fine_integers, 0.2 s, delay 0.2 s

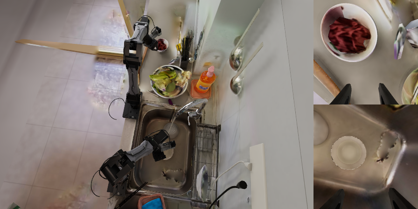R 212 -59 219, 32 -10 -94, 39 -89 23, 71. L 72 643 314, 40 13 -91, 78 -58 26, 44. Camera 203 -189 1428, -5 35 -94, 99 14 0
21168,-5857,21903,28677,6402,4348,7092,7154,64287,31356,26498,14076,6538,4444

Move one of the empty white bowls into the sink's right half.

20929,-3149,17672,28150,6580,4477,6992,8997,59000,30939,27540,12148,7123,4956
